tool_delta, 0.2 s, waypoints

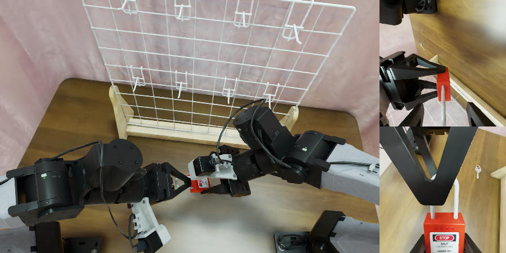R 32 570 207, -74 66 -6, -18 -12 98, 41. L -26 533 183, 74 63 22, -66 75 4, 52. Camera 720, 0 85 52, 100 0 0

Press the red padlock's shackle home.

R503521492482499501490 L497504464497499491501
